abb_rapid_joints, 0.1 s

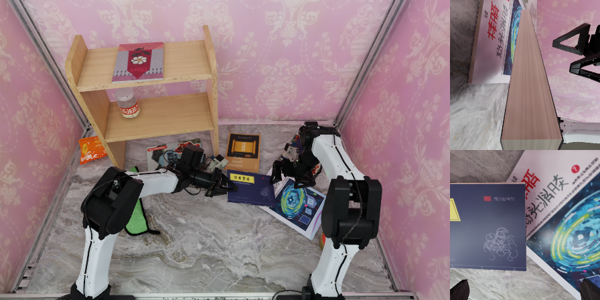R joints -1 108 91 -74 -20 -3, 351 -257 116, -1 34 -94, 2 -94 -34, 89. L joints -31 125 78 8 63 -55, 345 -88 90, -16 -94 -29, -3 -29 96, 11. Camera -121 -53 877, 63 0 -78, 0 -100 0
T_ROB_R: MoveAbsJ [-1.4,107.8,91.0,-73.8,-20.4,-2.9], vmax, fine, tool0;
T_ROB_R: g_MoveTo 88.6;
T_ROB_L: MoveAbsJ [-31.4,125.3,77.8,8.2,62.7,-55.3], vmax, fine, tool0;
T_ROB_L: g_MoveTo 10.6;

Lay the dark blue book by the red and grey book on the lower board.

T_ROB_R: MoveAbsJ [-1.4,107.1,90.8,-73.8,-20.0,-2.7], vmax, fine, tool0;
T_ROB_L: MoveAbsJ [-31.5,125.7,78.3,9.1,63.7,-55.4], vmax, fine, tool0;
T_ROB_L: g_MoveTo 0.0;
